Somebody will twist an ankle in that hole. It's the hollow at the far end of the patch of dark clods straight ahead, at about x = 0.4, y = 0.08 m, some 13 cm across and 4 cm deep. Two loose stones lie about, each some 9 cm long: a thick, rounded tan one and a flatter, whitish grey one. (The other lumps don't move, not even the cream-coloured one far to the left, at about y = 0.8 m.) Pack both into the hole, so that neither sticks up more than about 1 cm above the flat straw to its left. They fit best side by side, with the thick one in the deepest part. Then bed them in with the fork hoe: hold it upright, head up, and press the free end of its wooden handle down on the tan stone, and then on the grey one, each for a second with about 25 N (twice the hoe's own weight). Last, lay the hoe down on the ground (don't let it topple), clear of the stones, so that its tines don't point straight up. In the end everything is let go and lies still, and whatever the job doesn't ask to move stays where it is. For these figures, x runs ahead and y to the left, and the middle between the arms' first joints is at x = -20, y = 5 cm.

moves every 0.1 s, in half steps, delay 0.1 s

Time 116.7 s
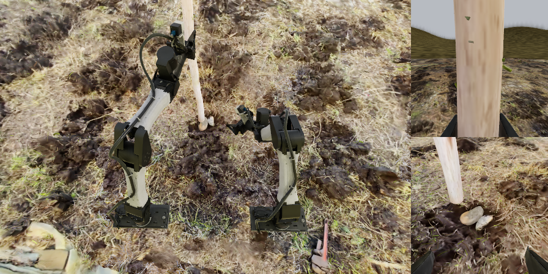C560 R531751420429538559566505575091 L486636448535473590593499463037

L513440476518506496490
L509442477517506497490
L507444479516506496490
L506446480516504496490
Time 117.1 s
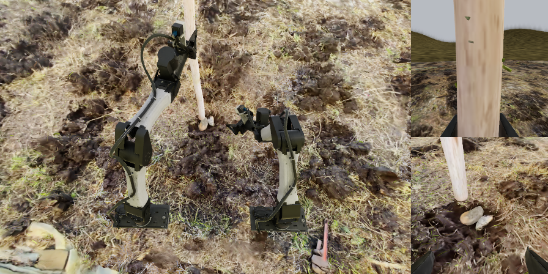C560 R531751420429538559566505575091 L487635447536471589593501462037

L506446480516504496490
L506448480514504494490
L506448480514504494490
R486490503504502504500 L506448480514504494490
R470482504507506507500 L506448480516504496490
R448474504508510511500 L506448480516504496490
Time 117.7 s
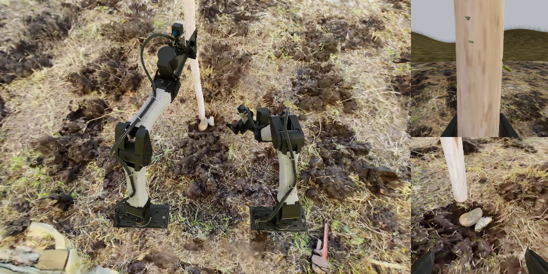C560 R531749421429535561566503575091 L487635447536471588593501462037

R426480500504514513500 L504454482513504496490
R422484495501518516500 L506460483511504497490
R428488501498522516500 L506466486509504497490
R436490504497524517500 L506468486509502497490
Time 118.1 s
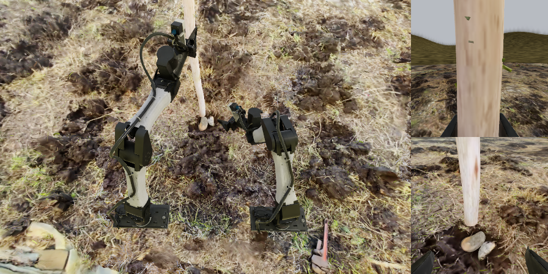C560 R518741422428523565567499575091 L487632447536468588592501462037

R439486510498526518500 L504468484509502497490
R439488524500524517500 L504468487509502497490
R436488541501522516500 L506468486509502497490
R455488542503520511500 L503468486509502497490
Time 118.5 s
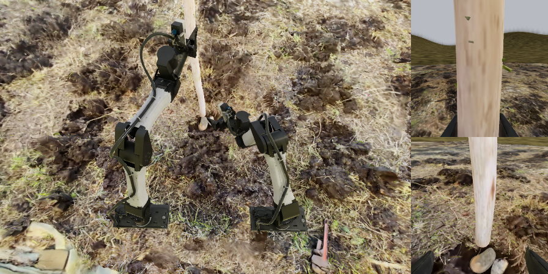C560 R505738423431516570571502570092 L488632447537468587592501462037

R463492548501516507500 L504470487509504497490
R469498554499514504500 L503468486509504497490
R470504552499512504500 L503470486509502497490
R471506542499508504500 L503470486509502497490
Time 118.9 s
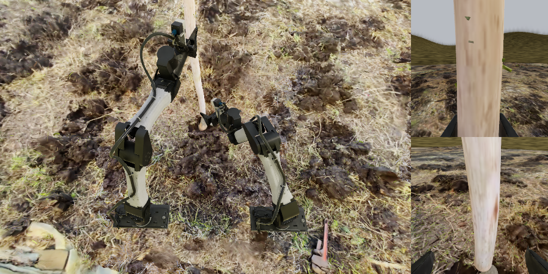C560 R497737431434513574575503566091 L488632447537468587592501462037

R474510534497506503500 L503470486509502497490
R477508528497506503500 L503470486509502497490
R480504523497506503500 L503470486509502497490
R483504520497506503500 L503470486509502497490
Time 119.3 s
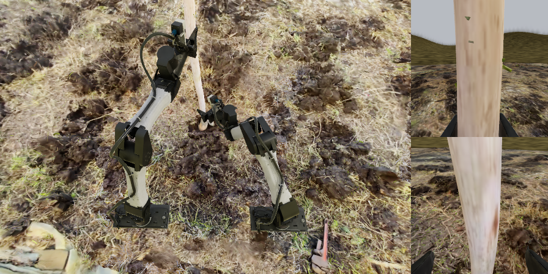C560 R494738436434513574575504566092 L488632447537468587592501462037

R486504514499506501500 L503470486509502497490
R487504515499506501500 L504470487509502497490
R487506515499506501500 L504470487509502497490
R486506517 L503474489507502499490
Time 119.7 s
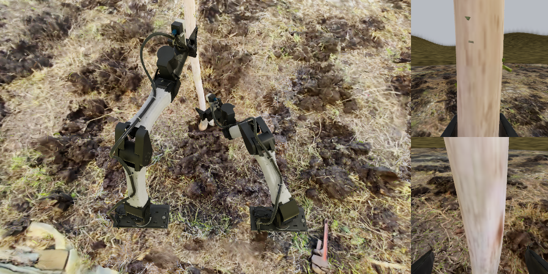C560 R492738438434513574575503566092 L488631446537467587592501461037

R487506513 L501478490506502497490
R490506507 L500482492
R493504504 L499484493
R496504504 L499484493
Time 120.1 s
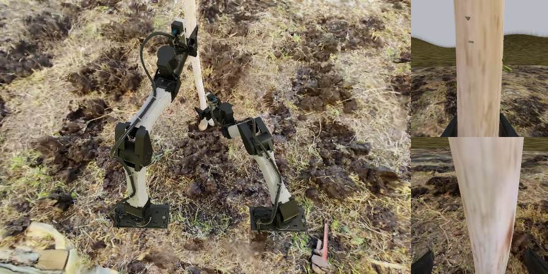C560 R491738439435512575575503566092 L488630446537466587592501461037

R496504504 L499484493
R496504504 L499484493
R496504504 L499486493
R497504503 L500488494
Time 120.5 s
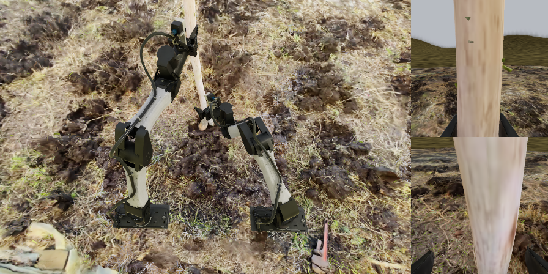C560 R491738439435512575576503565092 L488630446537465586592501461037

R496504501 L499490496
L499490496
L499490496
L499490496
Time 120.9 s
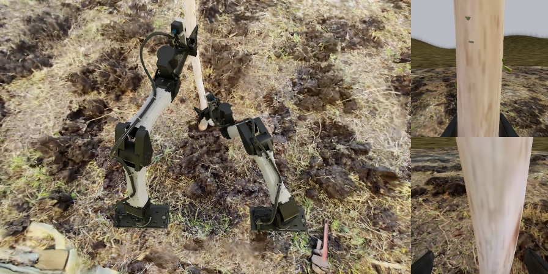C560 R490739439436513575576504565092 L488630446537465586592502461037

L499490496
L499490496
L499492496
L500494497
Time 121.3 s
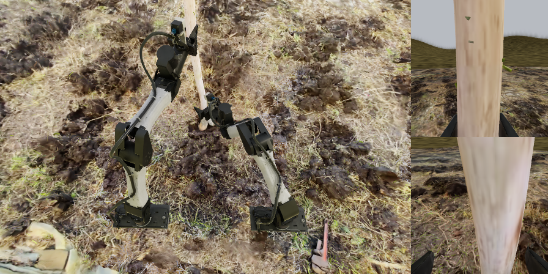C560 R490739440436513576577504564092 L488629446537465586592502461037

L500496497
L500496497
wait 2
R503496509501500501500
R503492517503500503500
R504492518504500504500
R507492518504498504500
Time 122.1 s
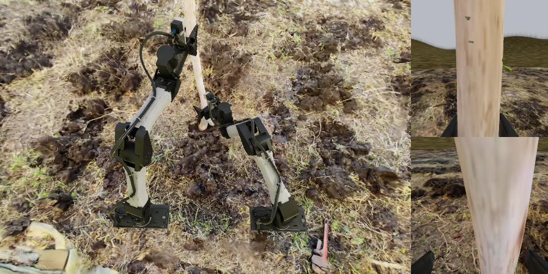C560 R490738441436511576577504564092 L488629446537465586592501461037

R508494517
R508490517
R510490518
R511490514
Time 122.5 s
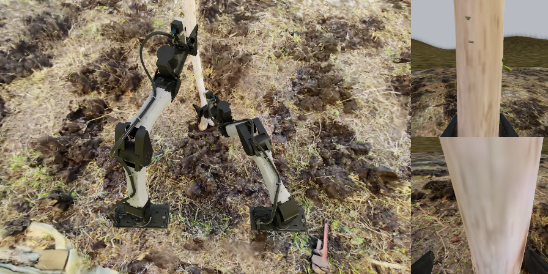C560 R488737444436510576577504564092 L488629445537465586592501461037

R513496510
R514500506
R516502504499498501460
R516500504499498501460
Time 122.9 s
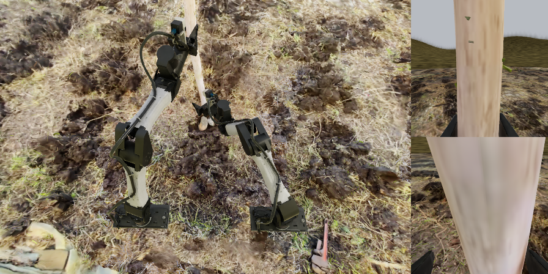C560 R488736444436509576577504564081 L488629445537465586592501461037

R516500504500498500460
R514500503500498500460
R508500500500498500460
R506500500500496500465
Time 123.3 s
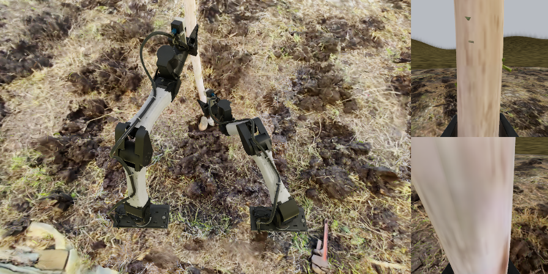C560 R490736445437509577577504563036 L489629445537465586592501461037

R506500500500496500465
R506500500500496500465
R506500500
R506500500
R506500500
R504500499
R504500499
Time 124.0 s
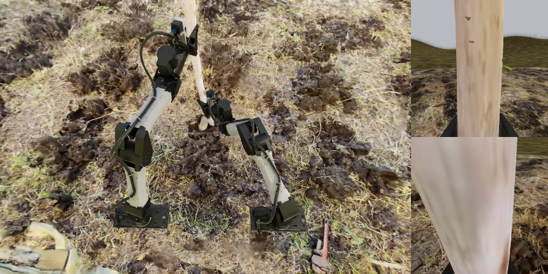C560 R490736445436509577577504564036 L489629445537465586592501461037

R504500499
hold
R504500499
R504500499
R504500499
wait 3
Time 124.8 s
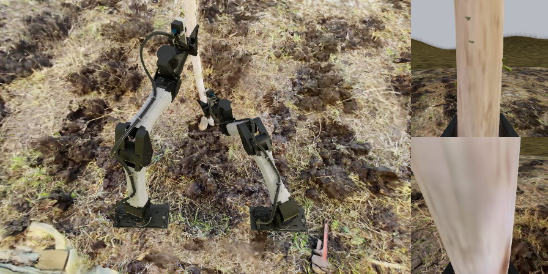C560 R490736445436509576577503564035 L489629445537465586592501461037

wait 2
R499524501 L503518506500500503490
R496548504 L510536510
R494570506 L517556514500500506490
R494594503494502503490 L521576521497502506490
